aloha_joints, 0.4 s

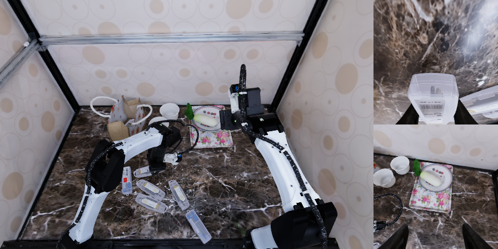R joints 10 81 86 -46 1 0, 393 -236 303, 74 12 -66, 17 -99 1, 71. L joints -40 134 108 -78 -10 35, 325 81 32, -7 28 -96, -97 -26 -1, 42. Camera -137 -69 882, 65 0 -76, -1 -100 0
[-0.697, 2.332, 1.893, -1.370, -0.172, 0.615, 0.44, 0.173, 1.415, 1.501, -0.809, 0.021, -0.006, 0.75]

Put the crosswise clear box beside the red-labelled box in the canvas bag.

[-0.507, 2.104, 2.116, -1.457, -0.171, 0.495, 0.16, 0.173, 1.415, 1.501, -0.809, 0.021, -0.006, 0.76]
